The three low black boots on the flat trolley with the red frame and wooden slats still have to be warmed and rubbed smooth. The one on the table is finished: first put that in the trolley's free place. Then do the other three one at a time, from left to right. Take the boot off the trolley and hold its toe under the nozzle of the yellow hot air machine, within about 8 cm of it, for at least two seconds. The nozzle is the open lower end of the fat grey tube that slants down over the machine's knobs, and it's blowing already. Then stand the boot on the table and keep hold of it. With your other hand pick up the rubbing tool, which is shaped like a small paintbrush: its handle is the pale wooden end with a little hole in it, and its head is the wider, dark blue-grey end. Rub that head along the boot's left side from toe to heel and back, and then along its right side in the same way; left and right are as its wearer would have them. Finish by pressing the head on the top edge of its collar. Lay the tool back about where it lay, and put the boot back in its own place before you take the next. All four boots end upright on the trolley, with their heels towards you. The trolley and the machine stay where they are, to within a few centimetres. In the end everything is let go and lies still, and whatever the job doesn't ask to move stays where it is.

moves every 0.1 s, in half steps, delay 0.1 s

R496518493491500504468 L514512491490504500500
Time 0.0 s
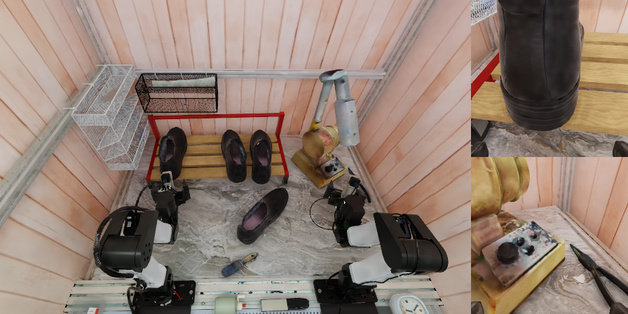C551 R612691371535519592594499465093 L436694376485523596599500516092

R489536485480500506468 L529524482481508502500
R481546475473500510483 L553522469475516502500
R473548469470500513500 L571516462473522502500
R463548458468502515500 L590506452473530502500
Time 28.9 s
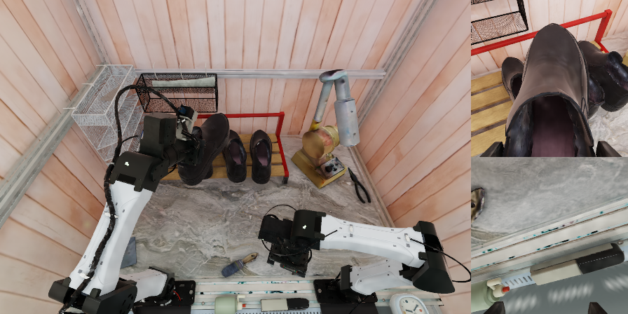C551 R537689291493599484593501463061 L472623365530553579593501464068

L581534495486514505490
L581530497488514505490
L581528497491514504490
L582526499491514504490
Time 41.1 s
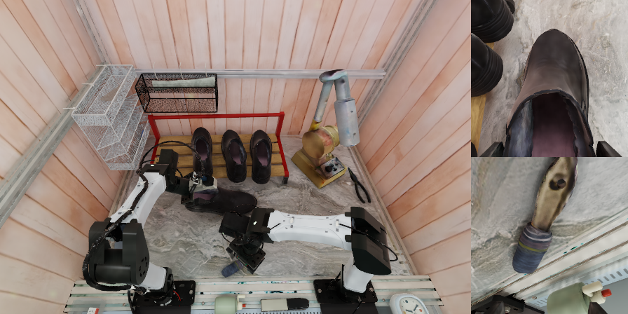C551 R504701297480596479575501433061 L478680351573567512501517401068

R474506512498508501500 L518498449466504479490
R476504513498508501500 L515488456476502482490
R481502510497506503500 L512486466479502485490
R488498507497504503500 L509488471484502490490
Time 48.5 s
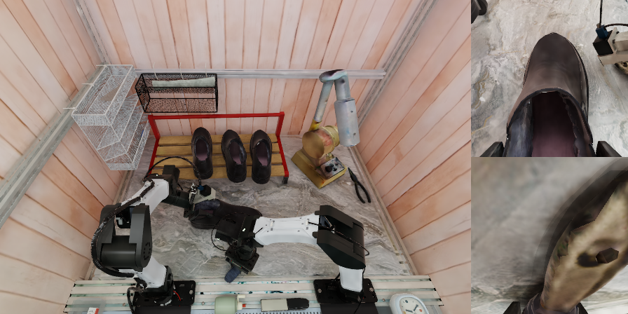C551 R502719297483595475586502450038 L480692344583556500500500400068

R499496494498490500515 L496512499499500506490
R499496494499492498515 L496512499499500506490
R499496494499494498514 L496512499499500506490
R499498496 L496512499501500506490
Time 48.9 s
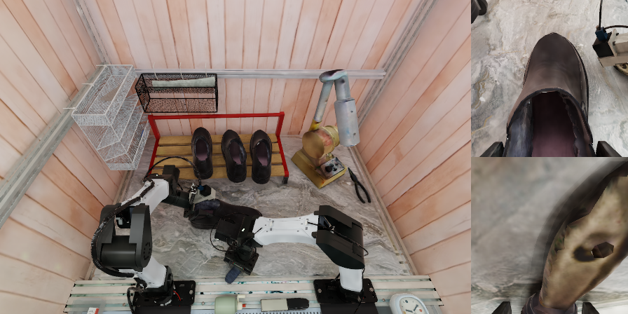C551 R502719297484595474588502453052 L480692344583556500500500400068

R497496497 L496512499499500506490
R496496499 L496512499499500506490
R496496501500514502500 L496512499499500506490
R495496503500528502500 L496512499499500506490
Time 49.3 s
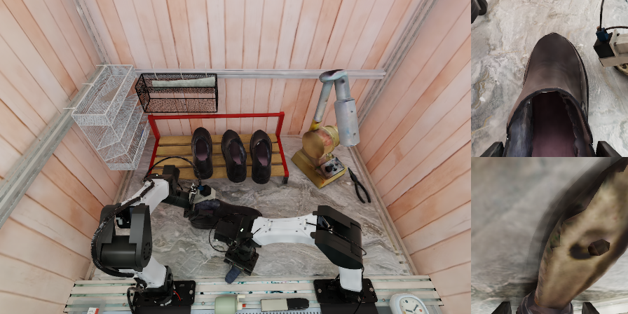C551 R502719296486595473589500454052 L480692344583556500500500400068

R495498505499540504500 L496512499499500506490
R497500505499548504500 L496512499499500506490
R498502508501540502500 L496512499499500506490
R500506510502530500500 L496512499499500506490
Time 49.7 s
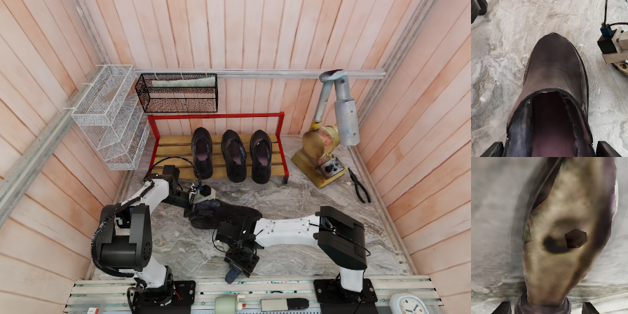C551 R502719296482595474582500443052 L480692344583556500500500400068

R502504511504520501460 L496512499499500506490
R503506511504514501460 L496512499499500506490
R508504510502510499467 L496512499499500506490
R508504510504508499467 L496512499499500506490
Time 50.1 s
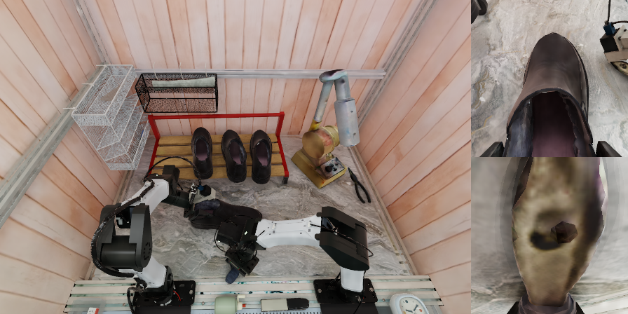C551 R501719296479595475578500438034 L480692344583556500500500400068

R508504510504508499467 L496512499501500506490
R508504510504508499490 L496512499499500506490
R508504510504508499490 L496512499499500506490
R506504508502506499490 L496512499499500506490
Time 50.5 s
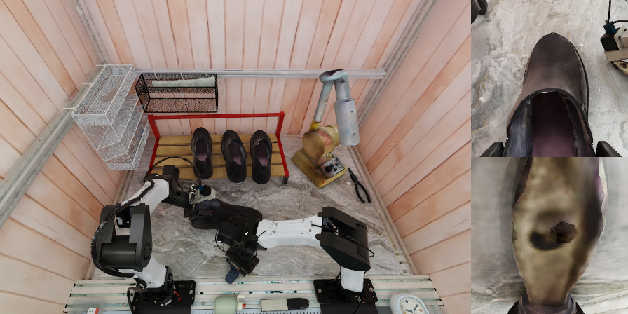C551 R501719296478594475577501436034 L480692344583556500500500400068

R507504506 L496512499499500506490
R505504505 L496512499499500506490
R505504503 L496512499499500506490
R505504503 L496512499499500506490
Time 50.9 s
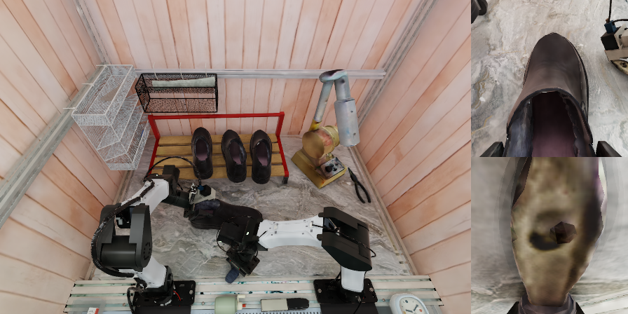C551 R501719296478594476576501435034 L480692344583556500500500400068

R505504503 L496512499499500506490
R525480500501498488490 L506486501502500500490
R543454494498498481490 L514458503503502497490
R553426501511496478490 L518442494504502493490
R550400506522492485490 L517426488505500489490
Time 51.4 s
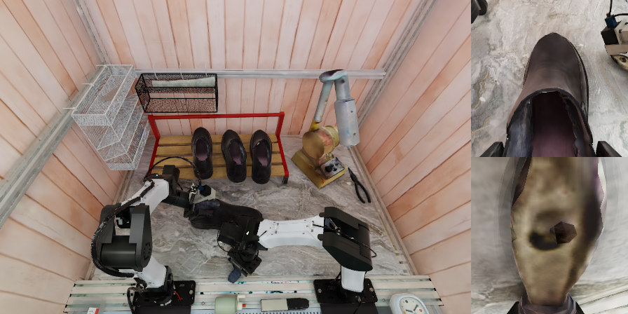C551 R505718296484596477575496434034 L480692344583556500500500400068

R547382518536476494490 L518426469507500489490
R555378521544458498490 L516426450509500490490
R557400547544442496490 L517440430507502489490
R553418570540434495490 L519458414500502490490
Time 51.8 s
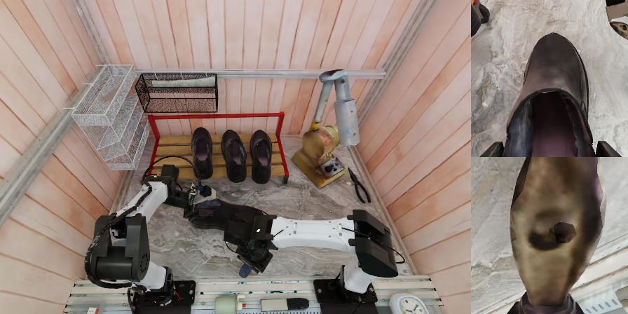C551 R514704299491599493581503442034 L481687341583556503501504400068

R545434593535430490490 L519468412497502489490
R544440607534428488490 L518470418498502489490
R542438609534428486490 L516474434500502490490
R538436606535426484490 L515478448500502490490
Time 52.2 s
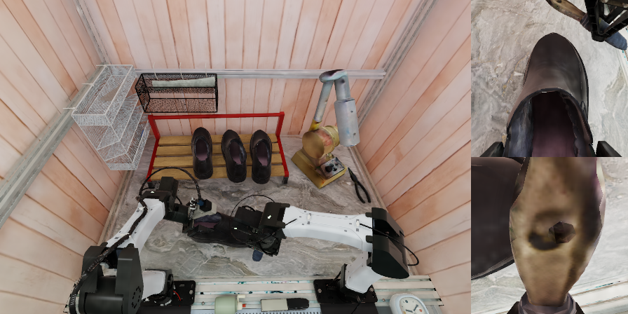C551 R523697313499600508595504468034 L482687327583555501500502400068

R533438609534428479490 L511494470500500492490
R526440613536430478490 L508506485499500494490
R511456616535436475490 L499518498502500500490
R499474615535442474490 L490524508503500505490
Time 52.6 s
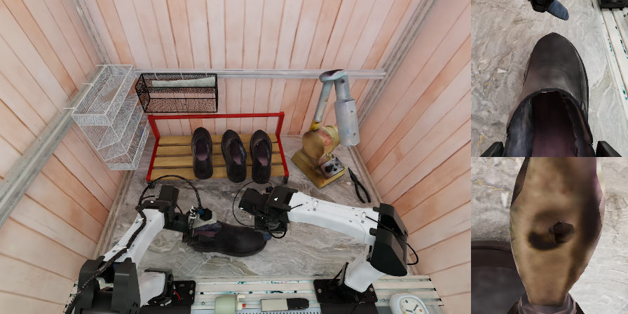C551 R530691329506597523600495497034 L482691322583556500500499400068

R479502598529452474490 L490516508505500505490
R462522581524458477490 L490514506504500507490
R448530562521466482490 L490514506504500507490
R443528550520470486490 L490514506504500507490
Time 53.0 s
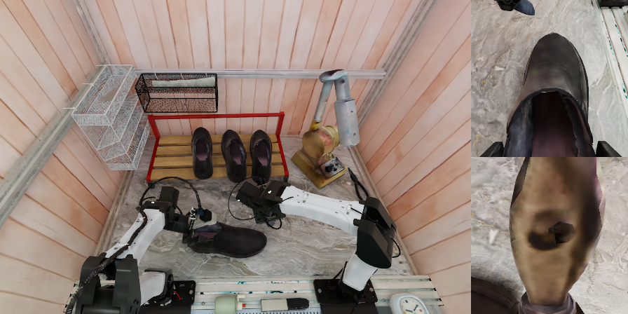C551 R531695341516593534596477517034 L482692322583555499500498400068

R445520534514476491490 L490514506504500507490
R448516520510478494490 L490512506504500507490
R457502516508486500490 L490514506504500507490
R466490514507490504490 L490512506506500508490
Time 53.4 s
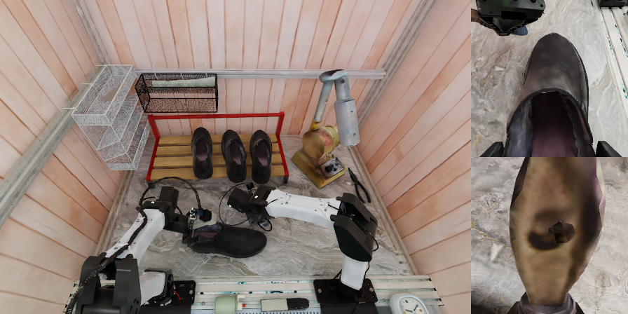C551 R527703344521590538591468526034 L482692322583555499500498400068

R472482516507494506490 L492512506506500508490
R472480514506494508490 L492514506504500509490
R474482514506494508490 L492514506504500509490
R474482512506494508490 L492514506504500509490
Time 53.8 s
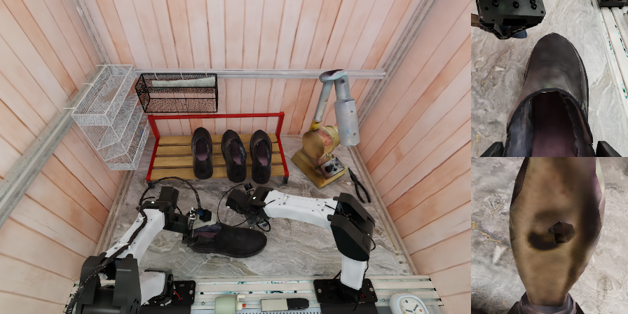C551 R526703344521589539591467527034 L482692322583555499500498400068

R477484511505496505490 L492514506504500509490
R484488506503498505490 L492514506504500509490
R493496502 L492514506504500509490
L490514506504500509490
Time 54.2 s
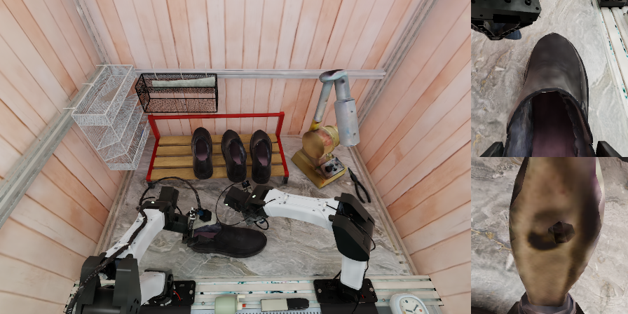C551 R523700346517589542591469528034 L482692322583555499500498400068

R502504499 L492514506504500509490
R502504499 L492514506504500509490
R502504499 L492514506504500509490
R502504499 L492514506504500509490
R502504499 L490514506504500509490
R502504499 L492514506504500509490
R502504499 L492514506504500509490
L492514506504500507490
L492514506504500509490
L492514506504500509490
L492514506506500508490
L492514506506500508490
L492514506504500509490
L492514506504500509490
L492514506504500509490
L490514506504500509490
R497512470484502500490 L492514506504500509490
R495526443469504499490 L492514506504500509490
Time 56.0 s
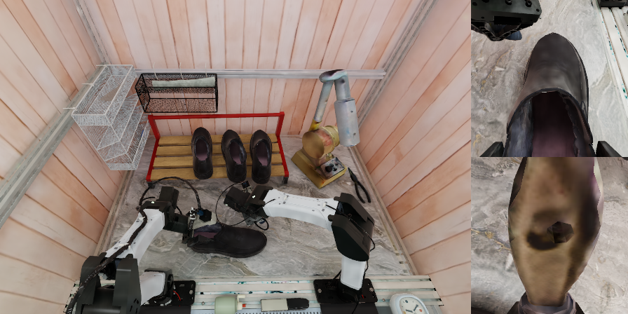C551 R523701345517589542591469528033 L482692322583555499500498400068

R495524443469504499490 L492514506504500509490
R476516453473504508490 L492514506504500509490
R458504467479506520490 L490514506504500509490
R444498484483508529490 L490514506504500509490
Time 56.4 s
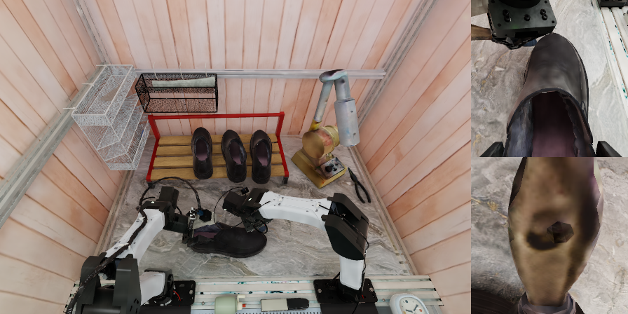C551 R523706339519593531590471531033 L482692322583555499500498400068

R438498493484510531490 L492514506504500509490
R427496489473518537490 L492512508504500507490
R418492482462522540490 L492514508504498509490
R396488479456524547490 L492512508504498507490
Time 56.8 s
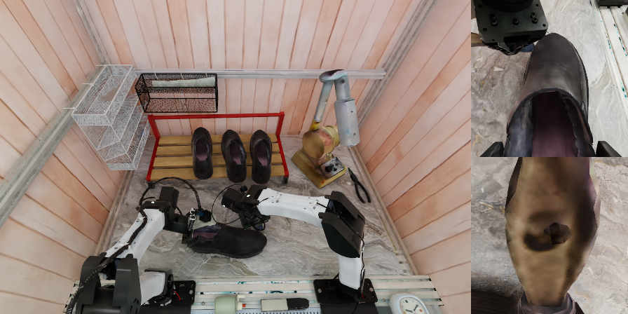C551 R520707340515596525593478528033 L482692321583555499499499400068

R385484472453526550490 L491512510504498507490
R376482466452524554490 L491514510502498509490
R375482462450524552490 L491514510502496509490
R405484459457516541490 L493512513502496507490
